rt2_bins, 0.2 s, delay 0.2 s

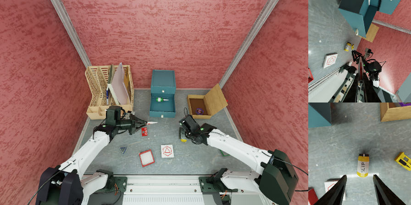R 261 -149 92, 42 3 -91, -8 -99 -7, 58. L 275 106 204, 24 -91 -33, 40 -22 89, 13. Camera -47 59 799, 63 -1 -78, 0 -100 1

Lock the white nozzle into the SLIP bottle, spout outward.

0 124 134 144 149 127 150 99 123 125 131 125 99 123 255
